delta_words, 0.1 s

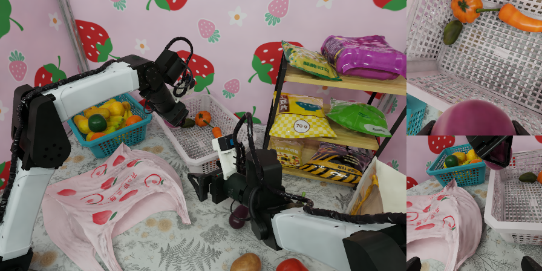R 6 456 422, -65 26 71, 76 19 62, 90. L -95 450 644, 17 86 48, 76 20 -62, 64. Camera 615, 0 63 78, 100 0 0

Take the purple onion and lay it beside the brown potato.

R left 7 up 42 away 7 tipaway 8 ccw 1 tipleft 4 open 1 L right 23 up 28 near 42 tipnear 5 cw 2 tipright 14 close 12
